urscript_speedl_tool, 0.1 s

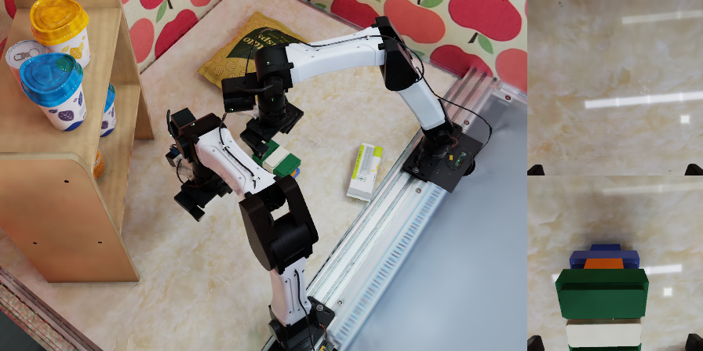R 26 1056 754, 3 100 -1, 66 -2 75, 92. L -104 1052 592, 0 100 -1, 67 0 74, 92. Camera 1170, 0 85 53, 100 -1 0

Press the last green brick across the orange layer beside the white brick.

speedl(in_tool([-0.022, 0.025, -0.022, 0.04, 0.04, -0.01]), a=5) # right
rq_move(0) # right
speedl(in_tool([0.000, 0.000, 0.000, 0.00, 0.00, 0.00]), a=5) # left
rq_move(0) # left
